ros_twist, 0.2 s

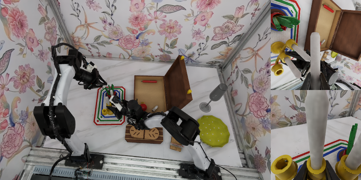R 295 214 97, 34 92 -19, 94 -34 0, 26. L 343 235 244, 19 -66 -73, 28 -67 68, 14. Camera -101 41 899, 54 4 -84, 9 -100 2

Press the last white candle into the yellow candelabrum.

right_twist: {linear: {x: 0.000, y: 0.000, z: 0.000}, angular: {x: 0.00, y: 0.00, z: 0.00}}
right_gripper: {position: 0.012}
left_twist: {linear: {x: -0.025, y: 0.040, z: 0.007}, angular: {x: -0.26, y: 0.43, z: 0.46}}
left_gripper: {position: 0.000}
